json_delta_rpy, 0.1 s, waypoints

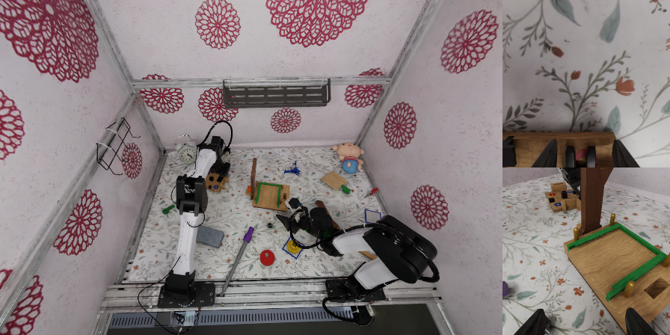R 285 -74 94, 67 66 -35, 71 -71 0, 61. L 555 207 29, 24 -11 -97, -40 -92 0, 43. Camera -133 65 891, 64 -1 -77, -3 -100 -1

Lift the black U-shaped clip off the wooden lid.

{"right": {"position": {"x": 0.0, "y": 0.4, "z": 0.2}, "rotation": {"roll": 0.1, "pitch": -0.3, "yaw": 0.2}}, "left": {"position": {"x": -0.9, "y": 2.1, "z": -0.6}, "rotation": {"roll": 0.2, "pitch": -0.6, "yaw": 0.7}}}
